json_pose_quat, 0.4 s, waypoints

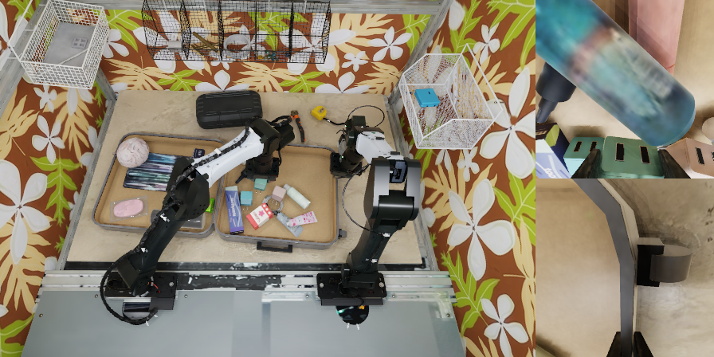R 354 -294 52, 7 15 -99, -8 -98 -15, 9. L 328 -40 67, -1 3 -100, -6 -100 -3, 43. Camera -150 -43 958, 47 -2 -88, 0 -100 2
{"right": {"position": [0.354, -0.294, 0.052], "rotation": [0.075, -0.996, 0.044, -0.031], "gripper": 0.009}, "left": {"position": [0.328, -0.040, 0.067], "rotation": [0.015, -0.999, 0.031, 0.007], "gripper": 0.043}}

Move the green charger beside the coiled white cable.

{"right": {"gripper": 0.005}, "left": {"position": [0.333, -0.043, 0.045], "rotation": [0.001, -0.999, 0.047, 0.002], "gripper": 0.000}}
